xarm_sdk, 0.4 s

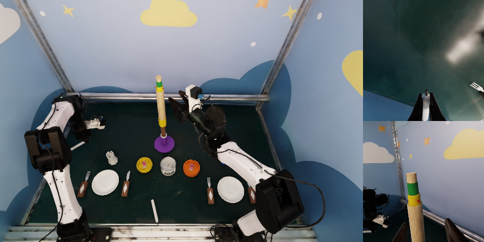R 404 -49 388, 72 67 19, 69 -73 -3, 49. L 411 401 87, -6 5 -100, -82 -57 2, 12. Camera -125 -53 885, 64 -2 -77, -1 -100 2
right.set_servo_cartesian([403.8, -48.7, 387.7, -9.0, -78.7, -127.7])
right.set_gripper_position(419)
left.set_servo_cartesian([411.0, 401.1, 86.6, 178.8, 4.0, -55.6])
left.set_gripper_position(99)

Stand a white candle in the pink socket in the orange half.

right.set_servo_cartesian([403.3, -70.6, 371.5, -38.7, -84.4, -101.5])
right.set_gripper_position(428)
left.set_servo_cartesian([385.9, 347.0, 118.4, 175.0, -6.2, -59.7])
left.set_gripper_position(60)
